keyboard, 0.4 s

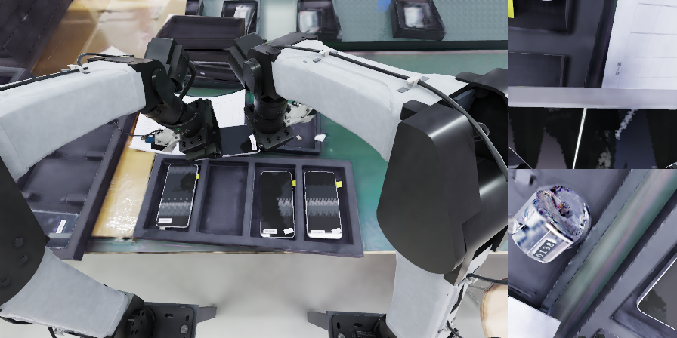R 16 457 325, -3 98 18, 44 17 -88, 7. L -100 452 325, 39 90 20, -15 -15 98, 76. Camera 551, -2 88 48, 100 3 0

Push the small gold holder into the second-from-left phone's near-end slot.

R> a2 s5 k1 e13 j3 x7 L> w1 x16
